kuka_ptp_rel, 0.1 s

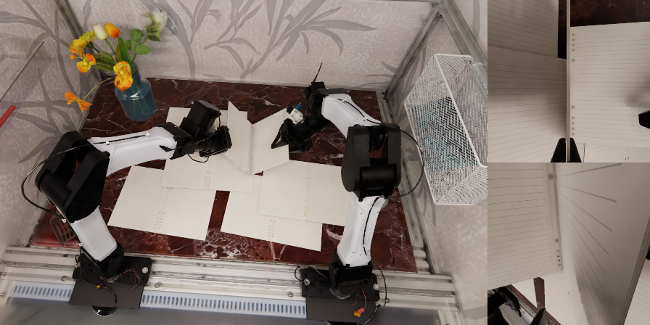R joints 10 119 93 -62 -36 9, 377 -134 98, -6 60 -80, 0 -80 -60, 39. L joints -35 100 64 -11 6 -47, 368 23 115, 50 -48 -73, 1 -83 56, 2. Camera -162 -43 860, 53 2 -85, 6 -100 2

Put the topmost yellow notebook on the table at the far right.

R: PTP_REL {A1 0.03, A2 0.07, A3 0.27, A4 -0.28, A5 -0.04, A6 0.04}
R: GRIP(37.7)
L: PTP_REL {A1 -0.18, A2 0.13, A3 -0.05, A4 0.23, A5 0.03, A6 -0.39}
L: GRIP(0.0)
